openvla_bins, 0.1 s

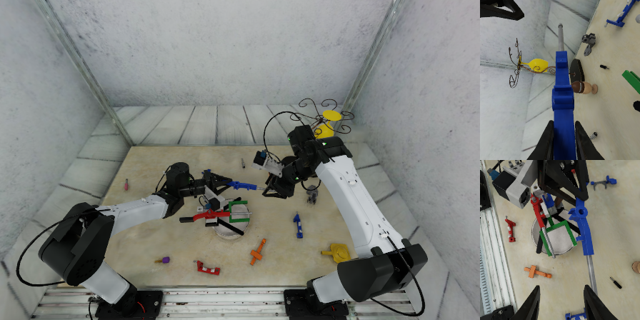R 89 90 606, -56 47 68, 32 -63 70, 45. L -43 86 707, 95 -10 31, -8 86 51, 18. Camera 792, 0 -66 -75

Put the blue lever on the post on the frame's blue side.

128 128 128 128 128 128 116 128 127 128 128 128 128 0
